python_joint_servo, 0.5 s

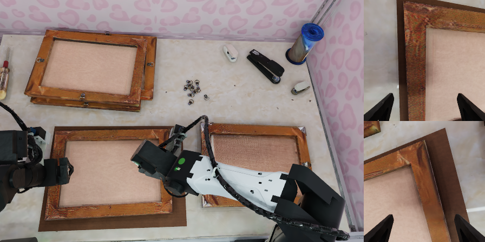R joints 58 100 61 -31 19 72, 243 -17 60, 43 10 -90, -25 -94 -22, 87. L joints 3 65 30 -35 12 -3, 227 278 57, 33 -20 -92, 2 -98 22, 89. Camera -8 11 863, 43 -10 -90, -4 -100 9
right.servo_j([1.015, 1.754, 1.062, -0.543, 0.330, 1.253])
right.gripper.move(0.087)
left.servo_j([0.049, 1.132, 0.524, -0.615, 0.217, -0.047])
left.gripper.move(0.089)

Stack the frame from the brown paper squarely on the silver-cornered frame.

right.servo_j([1.017, 1.800, 0.989, -0.453, 0.323, 1.235])
right.gripper.move(0.088)
left.servo_j([0.057, 1.205, 0.446, -0.486, 0.194, -0.042])
left.gripper.move(0.090)
